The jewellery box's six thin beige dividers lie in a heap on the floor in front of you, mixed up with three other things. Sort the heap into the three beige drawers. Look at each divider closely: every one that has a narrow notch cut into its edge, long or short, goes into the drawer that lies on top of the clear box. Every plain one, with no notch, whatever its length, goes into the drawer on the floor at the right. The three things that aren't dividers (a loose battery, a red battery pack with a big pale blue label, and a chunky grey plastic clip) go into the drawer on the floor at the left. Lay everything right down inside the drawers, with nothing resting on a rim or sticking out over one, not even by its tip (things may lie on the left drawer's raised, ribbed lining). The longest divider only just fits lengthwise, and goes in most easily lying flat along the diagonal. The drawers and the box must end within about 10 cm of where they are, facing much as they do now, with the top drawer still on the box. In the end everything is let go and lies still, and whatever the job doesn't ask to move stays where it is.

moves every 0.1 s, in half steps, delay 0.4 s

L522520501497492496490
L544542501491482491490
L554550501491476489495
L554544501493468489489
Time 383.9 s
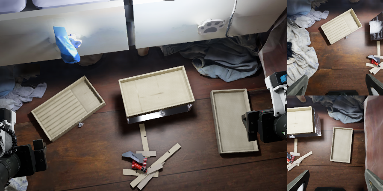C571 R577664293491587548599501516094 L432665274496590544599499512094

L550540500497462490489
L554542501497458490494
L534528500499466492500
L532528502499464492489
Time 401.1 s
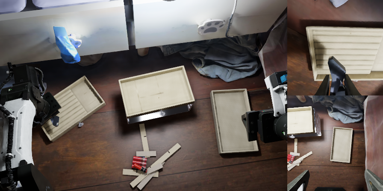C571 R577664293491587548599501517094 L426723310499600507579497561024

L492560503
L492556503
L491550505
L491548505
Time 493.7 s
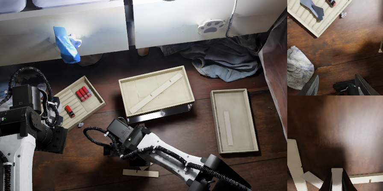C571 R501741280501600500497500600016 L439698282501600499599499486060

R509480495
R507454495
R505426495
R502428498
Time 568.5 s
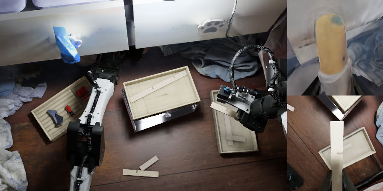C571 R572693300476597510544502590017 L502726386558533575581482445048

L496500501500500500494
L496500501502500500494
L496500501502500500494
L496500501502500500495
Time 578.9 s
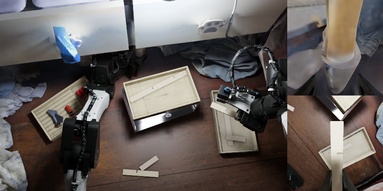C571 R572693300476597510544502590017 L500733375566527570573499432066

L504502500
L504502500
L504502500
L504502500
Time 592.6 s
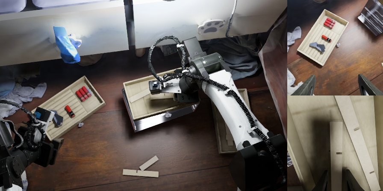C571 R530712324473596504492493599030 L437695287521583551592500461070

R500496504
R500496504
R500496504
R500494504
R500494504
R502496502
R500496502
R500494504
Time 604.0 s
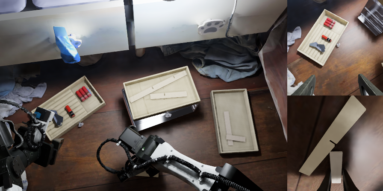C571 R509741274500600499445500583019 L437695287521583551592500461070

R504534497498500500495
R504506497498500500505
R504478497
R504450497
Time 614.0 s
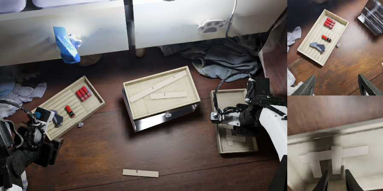C571 R586735303498600501512499599029 L437695287521583551592500461070

R497480494496502503500
R497436494496502503500
R474426483
R449426472
R431444453496500501500
R418470448492500503505
R418492444492504501505
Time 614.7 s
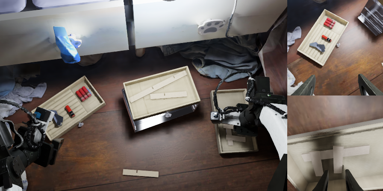C571 R586732303497600500512500599029 L437695287521583551592500461070

R419506440492506501500
R440508450492508501500
R443504459496508501500
R439504458496510500500
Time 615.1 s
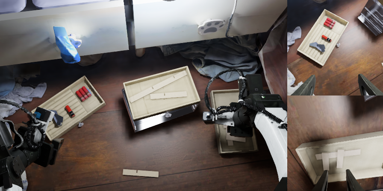C571 R575723300497600502509498600032 L437695287521583551592500461070

R425506451496508500500
R440504462498506500500
R444504463500508500505
R440506462500510500505
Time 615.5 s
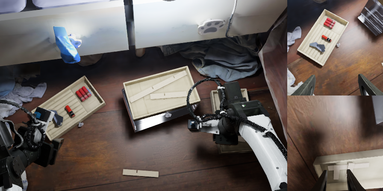C571 R564724293497600499508501600033 L437695287521583551592500461070

R426506459500508500500
R441506469502508500500
R445506471502510500500
R439508470502510500500
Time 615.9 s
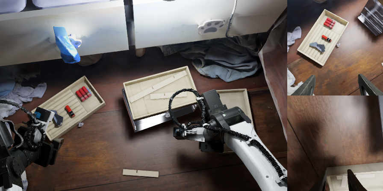C571 R553725287498600498507502600037 L437695287521583551592500461070

R425508467502508500500
R440508477502506500500
R440510483502510500500
R431512484502510500500
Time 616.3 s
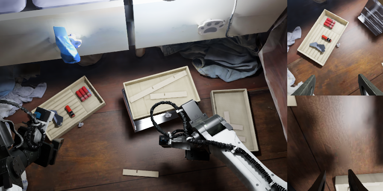C571 R543725281498600497507503600038 L437695287521583551592500461070

R416512480504508500500
R429510485504506500500
R431510488504508500500
R427510487504510500500
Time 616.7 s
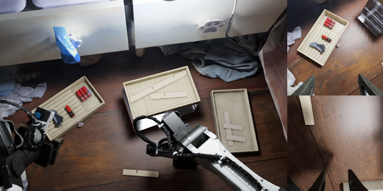C571 R533725275499600497507503600038 L437695287521583551592500461070

R419512484504508499500
R430512483504506499500
R445518491504508499500
R456522495502508498500
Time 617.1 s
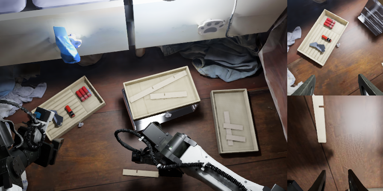C571 R523726270499600497506503600038 L437695287521583551592500461070

R458524497504506499500
R458522499504504500500
R462520501504504500500
R465518504504504500500
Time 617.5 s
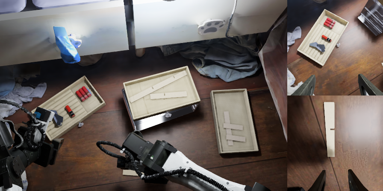C571 R513726266499600497506503600038 L437695287521583551592500461070

R469518504506504501500
R471518503506504501500
R469518502
R473516507
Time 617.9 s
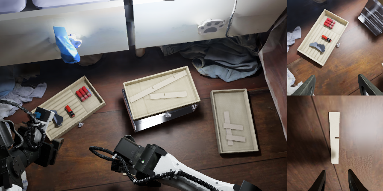C571 R509728264500600497507503600038 L437695287521583551592500461070

R479516509
R483516510
R485516510
R487514510
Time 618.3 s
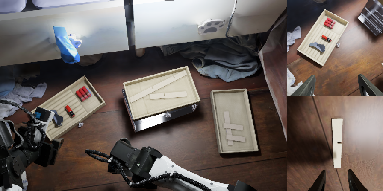C571 R506729263500600497508503600038 L437695287521583551592500461070

R487514508
R489514509
R489514509
R489514509
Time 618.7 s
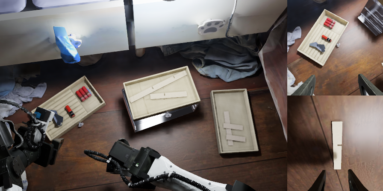C571 R506730263500600497508503600038 L437695287521583551592500461070

R489514509
R489514509
R489512509
R491506507
R493502505
R495498505
R498498504
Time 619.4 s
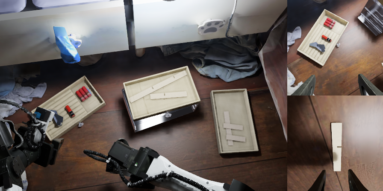C571 R505731263500600497509503600038 L437695287521583551592500461070

R498498504
R498500504
R498498504
R498498504
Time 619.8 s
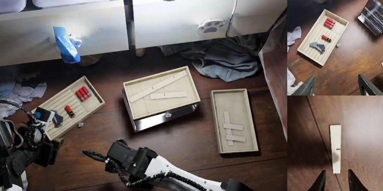C571 R504732264500600498509502600038 L437695287521583551592500461070

R498498504
R498500504
R498500504
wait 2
R500512502
R500526500
R502538500
R506550497
R513554494
R513552494
R509544495
R508538497
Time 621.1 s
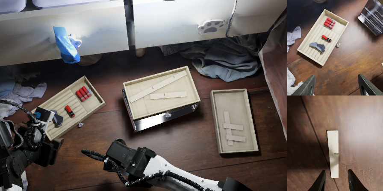C571 R503734265498600500509501600038 L437695287521583551592500461070

R509532495
R513528494
R515526492497500496495
R515526492497500496495
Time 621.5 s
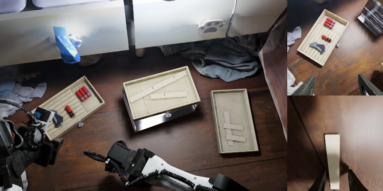C571 R503740265499600499509501600038 L437695287521583551592500461070

R515526492497500496490
R517526492497500496490
R517524492497500496490
R519524490497500496490
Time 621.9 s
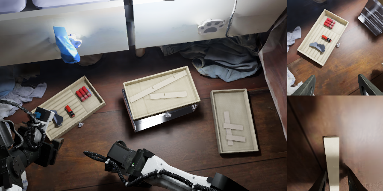C571 R502741265498600500509500600035 L437695287521583551592500461070

R521524491497500494490
R521524491497500494491
R521524491497500494491
R521524491497500494495
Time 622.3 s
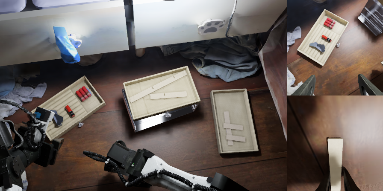C571 R502741265497600500509500600021 L437695287521583551592500461070

R521524491497500494495
R521500493497500494495
R523476491497500494505
R521450493497500494500
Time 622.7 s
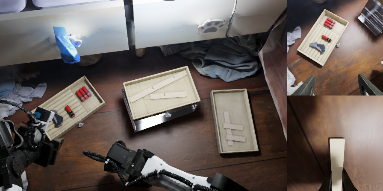C571 R502741265497600500509500600017 L437695287521583551592500461070

R521422493497500494500
R517420494
R512428497
R515446496
R517460494
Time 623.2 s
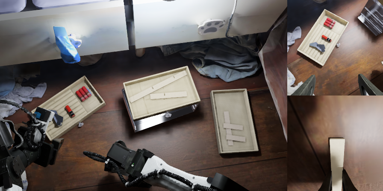C571 R503740264499600499509501600017 L437695287521583551592500461070

R512462497
R508462499
R506462499
R506462501
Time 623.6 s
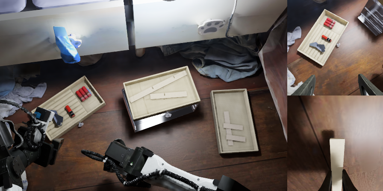C571 R503735264501600498509502600018 L437695287521583551592500461070

R506462501
R504462500
R506462501
R504462500
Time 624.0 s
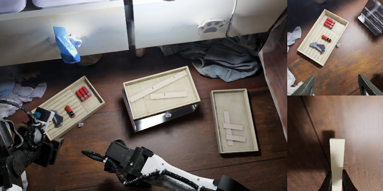C571 R504735264502600497509502600018 L437695287521583551592500461070

R504462500
R504462500
R504462500
R504462500
R504466500
R504478500
R504494500
R504502500
R504502500
hold
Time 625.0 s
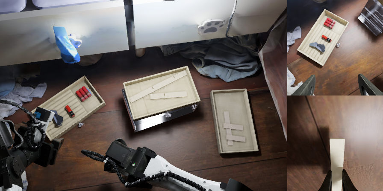C571 R504731264500600499509501600018 L437695287521583551592500461070

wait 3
R507474521502496500500
R513446542504490500500
R518418571506484503500
R526404588506480501500
R533404589506476499500
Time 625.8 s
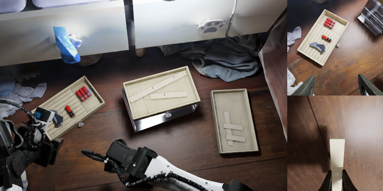C571 R504730264500600498509502600018 L437695287521583551592500461070

R540410583503472494500
R543418578501470492500
R541426580499470488500
R539458575496472485500
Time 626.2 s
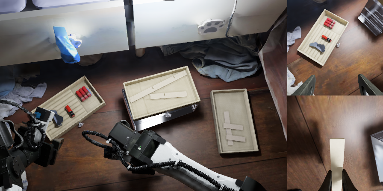C571 R504717276496600503506497600018 L437695287521583551592500461070

R536488569492474483500
R535504561490476483500
R530514568492476487500
R527522576495476489500
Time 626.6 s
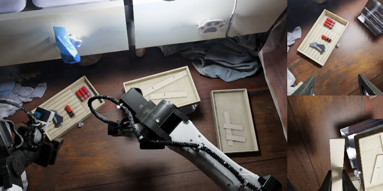C571 R508697292491599511497489599018 L437695287521583551592500461070

R527530578497478492500
R525550578495478491500
R519566573493478491500
R514574566493480491500
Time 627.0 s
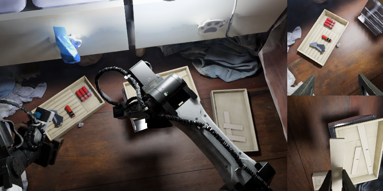C571 R512691304493599511489488599018 L437695287521583551592500461070

R506564547493482491500
R498564530495486495500
R494562519496490498500
R492568513496492498500
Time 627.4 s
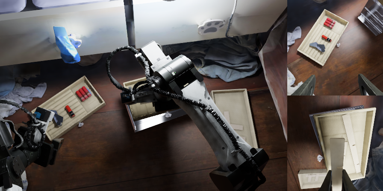C571 R517694316494599512482487597018 L437695287521583551592500461070

R494564513498494500500
R492550517502494502500
R490538519505494505500
R490528519507496505500
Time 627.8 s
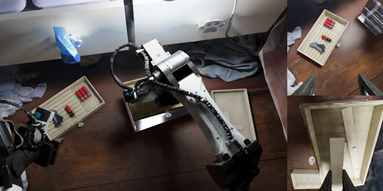C571 R518700319497600509477491597018 L437695287521583551592500461070

R492524515505496505500
R494516515507496505500
R494510513507496505500
R495508511505496505500
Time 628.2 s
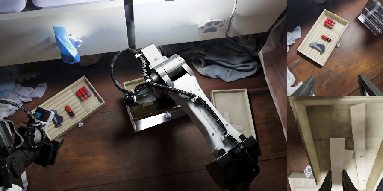C571 R518708319499600506475493597018 L437695287521583551592500461070

R495504511505496505514
R497504510505496505514
R497504508503496504509
R497504508
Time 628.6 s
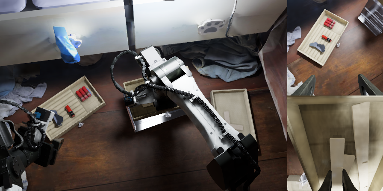C571 R518711319498600507475493597018 L437695287521583551592500461070

R497502508
R497502508
R497502510
R497502508
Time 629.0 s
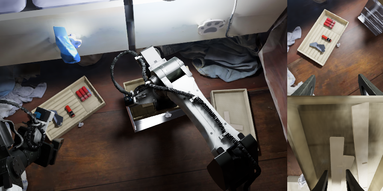C571 R518711320498600508475492596030 L437695287521583551592500461070

R497502510
R497502510
R497502510
R497502510
R497502510
R499502508
R500502504
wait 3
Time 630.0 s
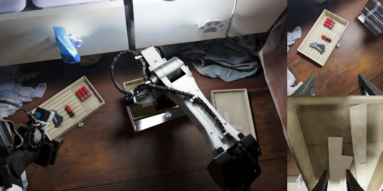C571 R517711320497600509474491596030 L437695287521583551592500461070

hold
R500486496
R501470494
R505448491
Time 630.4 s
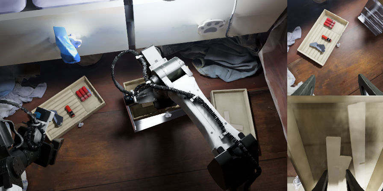C571 R518711321497600509474490596030 L437695287521583551592500461070

R508426487
R523412477496502500500
R539412462492504499500
R565438449484510502510
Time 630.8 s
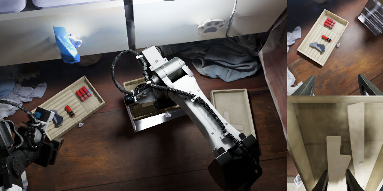C571 R518710321496599510473489596030 L437695287521583551592500461070

R580458439481514506510
R576474441481514510506
R572484442478514513509
R563492447480512516509
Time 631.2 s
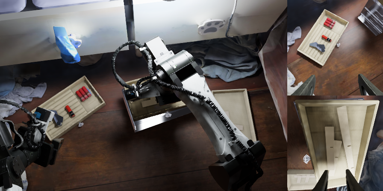C571 R520697321494599513475486596033 L437695287521583551592500461070

R554498450480512516505
R548496455482510516507
R535494462484508516507
R529496463484506514500
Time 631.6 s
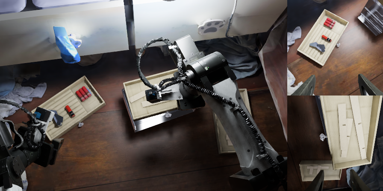C571 R534690314491599509485490598047 L437695287521583551592500461070

R524500467484504512500
R512502471485502508500
R508502471487500508505
R506504470487500506505
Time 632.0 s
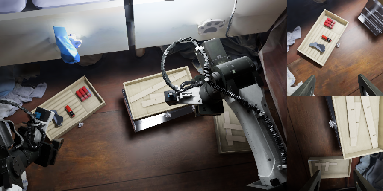C571 R544688309485599505493493600055 L437695287521583551592500461070

R510502471487502506500
R511500475487502506500
R509500475487502506500
R509502473485502508500
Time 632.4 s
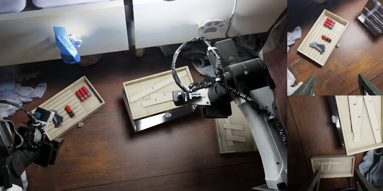C571 R547688307482598504495495600059 L437695287521583551592500461070

R507504473485502506500
R501504474487500506500
R497504475487500504500
R493504479487498504500
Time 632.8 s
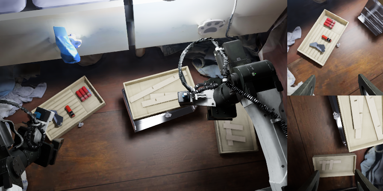C571 R550687306481598504497496600060 L437695287521583551592500461070

R494504481487500504500
R494504481487500504500
R494504483489500505500
R494504483489500505500
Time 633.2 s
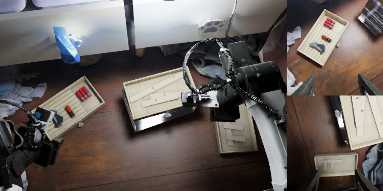C571 R551687305480598503498496600060 L437695287521583551592500461070

R494504483489500505500
R494504483489500505500
R494504483489500505500
R496504485490500503500
R497504490492500501500
R499504494
R498504498
R498504500
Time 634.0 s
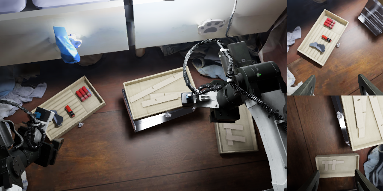C571 R551687304478598501498498600060 L437695287521583551592500461070

R498504500
R498504500
R498504500
R498504502
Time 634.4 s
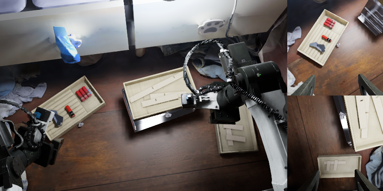C571 R551687303478598499498500600060 L437695287521583551592500461070

R498504502
R498504502
R498504502
R498504502
R498504502
R498504502
